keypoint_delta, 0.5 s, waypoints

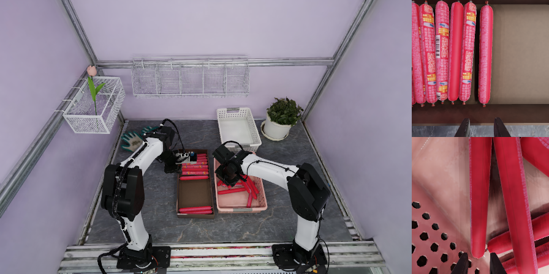R 82 823 419, -17 97 20, 76 25 -60, 23. L -121 784 448, 33 95 2, 7 0 -100, 25. Camera 870, 0 77 64, 100 0 0

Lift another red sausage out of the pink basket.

R504531501493496501485497507 L500494504505498501506499492
